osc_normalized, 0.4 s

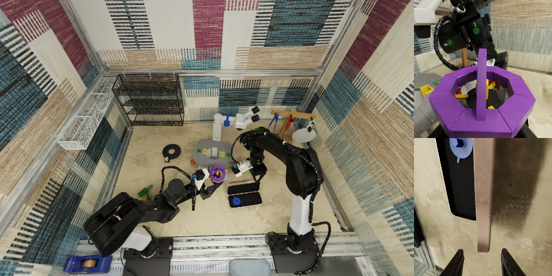R 272 -186 98, -35 -11 -93, 93 10 -36, 40. L 228 16 189, 43 -90 0, -90 -43 0, 56. Camera -112 56 884, 63 -1 -77, -3 -100 -1

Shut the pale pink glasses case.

[-0.052, -0.020, -0.129, -0.003, 0.007, -0.001, 0.18, 0.000, 0.000, 0.000, 0.000, 0.000, 0.000, -0.06]
